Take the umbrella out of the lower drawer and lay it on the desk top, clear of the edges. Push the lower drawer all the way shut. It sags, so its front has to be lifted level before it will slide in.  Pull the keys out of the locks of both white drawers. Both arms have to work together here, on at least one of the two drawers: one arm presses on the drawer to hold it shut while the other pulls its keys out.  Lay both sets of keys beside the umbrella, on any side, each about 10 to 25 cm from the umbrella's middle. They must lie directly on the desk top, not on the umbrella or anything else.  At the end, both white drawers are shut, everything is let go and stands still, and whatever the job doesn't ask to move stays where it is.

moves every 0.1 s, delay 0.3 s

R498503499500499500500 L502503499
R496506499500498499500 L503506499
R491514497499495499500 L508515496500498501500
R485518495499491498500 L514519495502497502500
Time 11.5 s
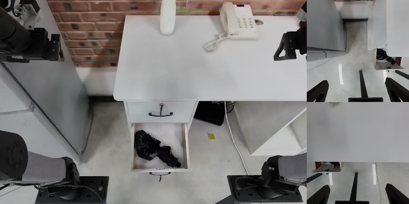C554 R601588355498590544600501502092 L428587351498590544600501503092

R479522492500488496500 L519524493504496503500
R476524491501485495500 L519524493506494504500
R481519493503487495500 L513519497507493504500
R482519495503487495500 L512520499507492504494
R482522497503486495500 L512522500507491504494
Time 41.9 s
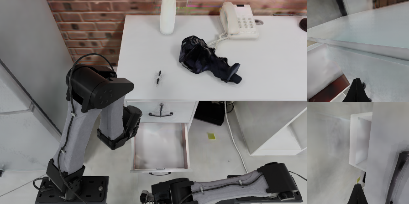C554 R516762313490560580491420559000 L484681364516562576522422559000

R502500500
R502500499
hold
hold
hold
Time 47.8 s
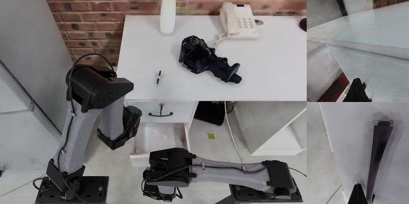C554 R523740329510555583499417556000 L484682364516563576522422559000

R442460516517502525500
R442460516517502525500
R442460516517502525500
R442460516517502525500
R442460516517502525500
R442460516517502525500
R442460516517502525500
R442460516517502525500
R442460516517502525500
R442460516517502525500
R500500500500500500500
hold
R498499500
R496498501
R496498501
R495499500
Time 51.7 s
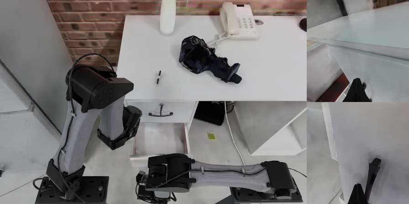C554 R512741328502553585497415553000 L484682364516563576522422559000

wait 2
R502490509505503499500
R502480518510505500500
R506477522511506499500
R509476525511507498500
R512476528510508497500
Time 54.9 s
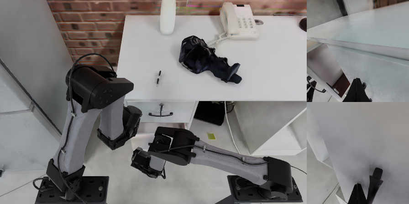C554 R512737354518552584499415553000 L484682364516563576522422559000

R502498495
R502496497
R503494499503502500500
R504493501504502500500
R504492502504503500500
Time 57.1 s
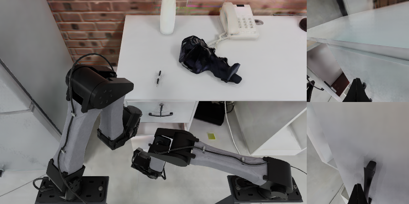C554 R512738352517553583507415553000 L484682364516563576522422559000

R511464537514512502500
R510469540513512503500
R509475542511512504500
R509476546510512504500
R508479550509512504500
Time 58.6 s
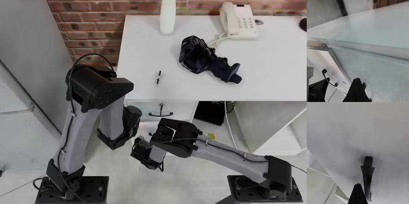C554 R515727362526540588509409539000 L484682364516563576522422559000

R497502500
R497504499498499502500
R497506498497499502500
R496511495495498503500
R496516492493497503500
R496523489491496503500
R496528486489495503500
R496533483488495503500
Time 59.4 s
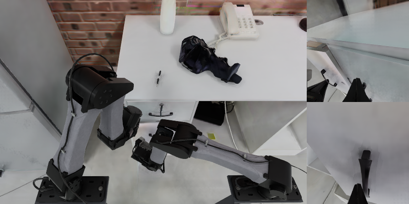C554 R515728361526540588509409539000 L484682364516563576522422559000

R497537482487494504500
R498534484489495503500
R498533484490495502500
R498530485491496503500
R497528487492496503500
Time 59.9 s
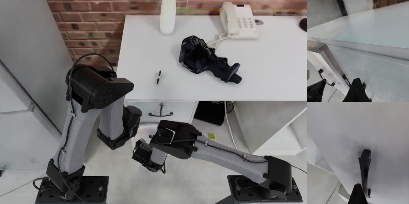C554 R516732359524547585510412546000 L484682364516563576522422559000

R496525487494496503500
R495523487495496502500
R494522488496496503500
R494523487495496502500
R494524486495496502500
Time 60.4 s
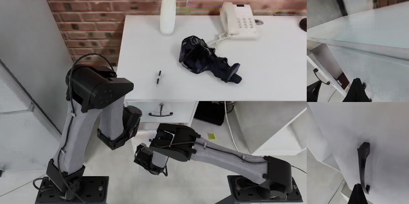C554 R516736356522551583510414550000 L484682364516563576522422559000

R494526485494495502500
R494526485493495502500
R494526485492495502500
R494526485491495502500
R494526485491495502500
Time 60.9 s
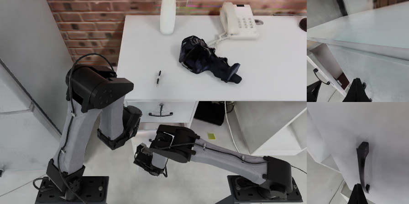C554 R516736356522548585511412547000 L484682364516563576522422559000

R494526485491494501500
R494526485491494501500
R496526486490495501500
R501525487489495500500
R504523489489496499500
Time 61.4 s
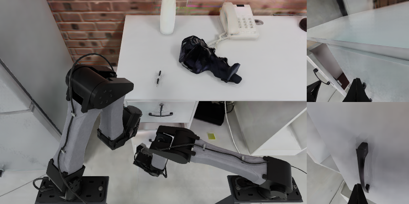C554 R515736356522547586512411545000 L484682364516563576522422559000

R502519491490497500500
R500515493491497500500
R498511494492497500500
R499508496494498500500
R500506497496499500500
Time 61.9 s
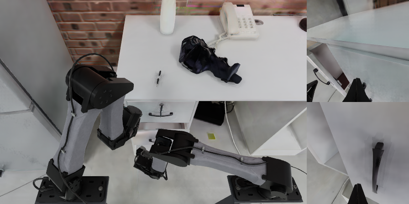C554 R515740354520549585511413548000 L484682364516563576522422559000

R501503498
R502501499
R502500500
R503500500
R503499500
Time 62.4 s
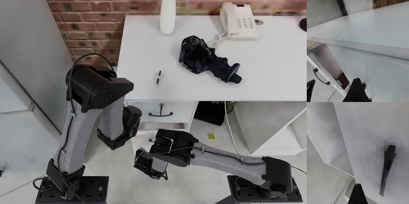C554 R514743352517554582511416553000 L484682364516563576522422559000

R503499500
R502499500
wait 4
R501497508
R500495517501502498500
R498493523502502498500
R496491530503503498500
R492479537508505502500
R489468541513507504500
R492464538515508504500
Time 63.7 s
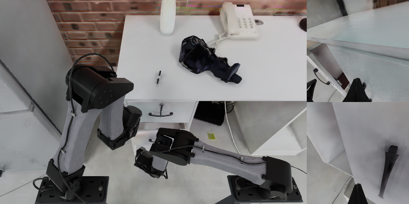C554 R515742356520554582510416553000 L484682364516563576522422559000

R489460538516508506500
R490459542516509507500
R492457546516511507500
R492454551517511508500
R492452557517512509500
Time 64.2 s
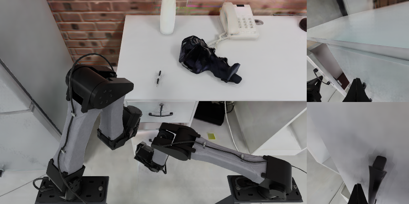C554 R516741360523552582508415552000 L484682364516563576522422559000

R491452556517512510500
R488452553518512511500
R488451551519512512500
R487451550519512512500
R487451550519512512500
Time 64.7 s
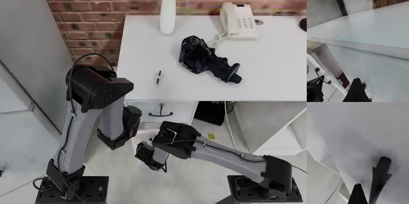C554 R518741361524552582505415553000 L484682364516563576522422559000

R488451550519512512500
R487451550519512512500
R488451550519512512500
R487451550519512512500
R487451550519512512500
R487451550519512512500
R487451550519512512500
R487451550519512512500
R500500500500500500500
hold
R500499502
R500498503
R498498500
R496498497
R491498496501500503500
R488497497502500504500
R484497496503499505500
R482497496503498506500
R483497498503499506500
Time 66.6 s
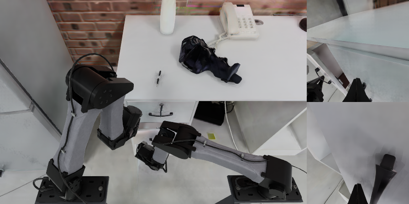C554 R518741361525553581505416553000 L484682364516563576522422559000

R483497500503499506500
R482497501503499506500
R481497502503499507500
R483497502503499507500
R486498502502500506500
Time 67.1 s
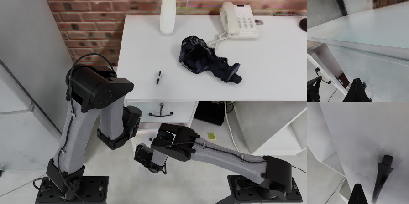C554 R515741359522553582504415553000 L484682364516563576522422559000

R487498502502500506500
R487498502502500506500
R487498502502500506500
R487498502502500506500
R489498502502500505500
R492499501502500504500
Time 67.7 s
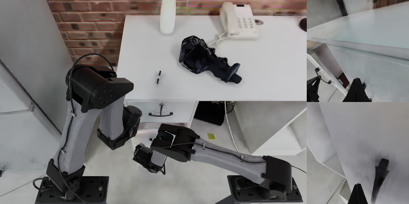C554 R514741359521553582505415553000 L484682364516563576522422559000

R496500501
hold
hold
hold
hold
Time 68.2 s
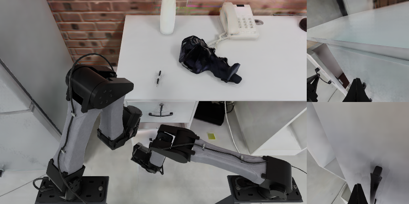C554 R511741359519552583509415551000 L484682364516563576522422559000

R500497507
R500496512499501499500
R496478524506504502500
R491461534513507504500
R495456537514508503500
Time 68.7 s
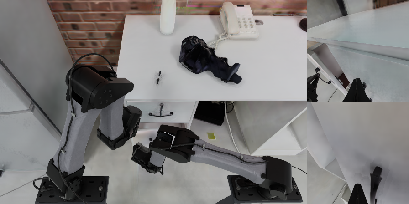C554 R511740359518552584510414551000 L484682364516563576522422559000

R496450538515509504500
R499448543515511504500
R502446548515512505500
R502446547515512505500
R502447547515513506500
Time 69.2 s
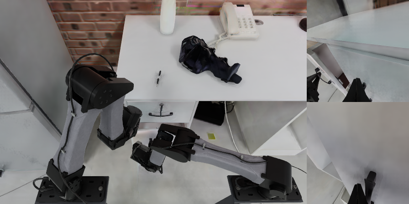C554 R510740361518551584510414550000 L484682364516563576522422559000

R503448551515513506500
R503448551515513506500
R503448551515513506500
R503448551515514507500
R503448551515514507500
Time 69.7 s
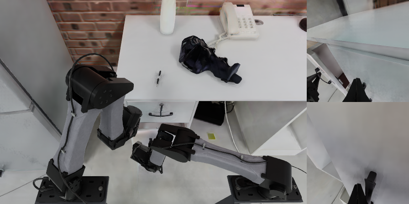C554 R510740361518551584508414550000 L484682364516563576522422559000

R503448551515514507500
R503448551515514507500
R503448551515514507500
R503448551515514507500
R503448551515514507500
R503448551515514507500
R503448551515514507500
R503448551515514507500
R503448551515514507500
R500500500500500500500
hold
R501498502
R501498504
R503499501505503499500
R505500497510504498500
R507499497515505496500
R508496496518505494500
R509493499516504493500
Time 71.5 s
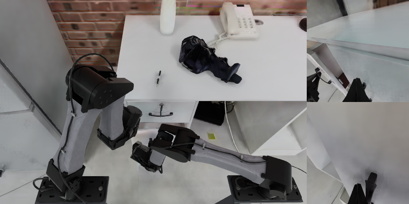C554 R510740361518550585509413549000 L484682364516563576522422559000

R509490504514505493500
R507487511510505495500
R503485517507505497500
R503472529510509500500
R503460539514512504500
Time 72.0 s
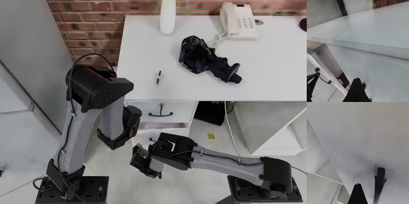C554 R511741361523534591509406533000 L484682364516563576522422559000

R505459542514513505500
R507456547516515507500
R507455551516516508500
R509454554515517508500
R511455556515517507500
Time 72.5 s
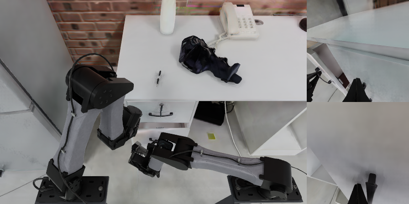C554 R509739362523532592509405531000 L484682364516563576522422559000

R511455554515517507500
R511455554515517508500
R511455554515517508500
R511455554515517509500
R511455554515517509500
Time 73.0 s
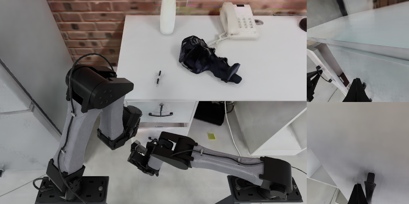C554 R509739363524532592509405531000 L484682364516563576522422559000

R511455554516517509500
R511455554516517509500
R511455554516517509500
R511455554515517509500
R511455554515517509500
R511455554515517509500
R511455554515517509500
R511455554515517509500
R500500500500500500500
hold
R501500498
R502500499
R506500497502501498500
R509501495503501495500
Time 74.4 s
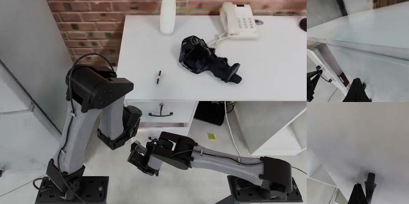C554 R509739363524532592508405531000 L484682364516563576522422559000

R515500495505503494500
R519499496507504494500
R518496500507505495500
R515494503507505496500
R511491510506507500500
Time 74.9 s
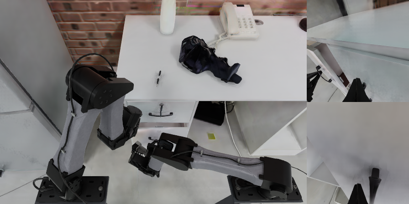C554 R511740362525529592507404529000 L484682364516563576522422559000

R508489516506508503500
R507484527506509506500
R510480537505511507500
R511476546506512509500
R511474549506512509500
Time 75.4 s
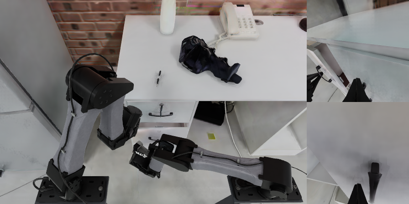C554 R512739363528525593511403523000 L484682364516563576522422559000

R511470559507514513500
R511465570508515516500
R511466569508515516500
R510466569508515517500
R510466569508515517500
R510466569508515517500
R510466569508515517500
R510466569508515517500
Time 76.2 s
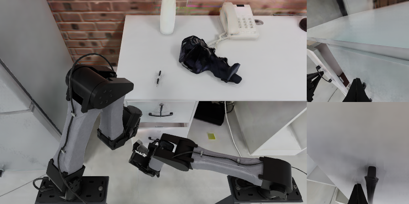C554 R512739363528525593511403523000 L484682364516563576522422559000

R510466569508515517500
R510466569508515517500
R511466569508515517500
R510466569508515517500
R510466569508515517500
R510466569508515517500
R510466568508515517500
R500500500500500500500
hold
R502499498
R502499499
R505499498
R508499497
R512499496499501496500
R516499496498501494500
R516497496498501493500
R512494498499502495500
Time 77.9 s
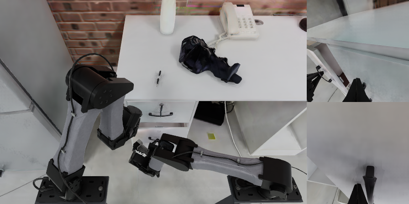C554 R512740363528526593514404522000 L484682364516563576522422559000

R506491501500502496500
R506489502500502496500
R509489502500502495500
R509489502500502494500
R504487504500502496500
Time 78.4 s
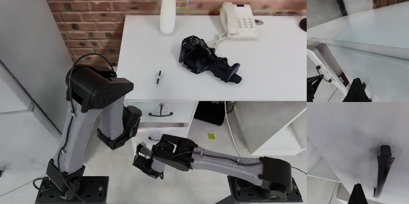C554 R517741361529526592510404524000 L484682364516563576522422559000

R500486505501501497500
R500486505501501497500
R499485505501501497500
R496484506
R494484506
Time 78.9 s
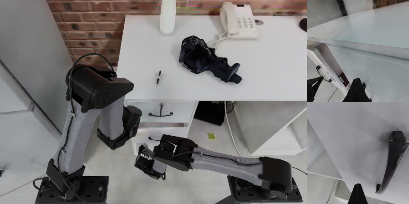C554 R520743360530526592507404525000 L484682364516563576522422559000

R493486506
R497491505
R502497502
R506502500
R506503500
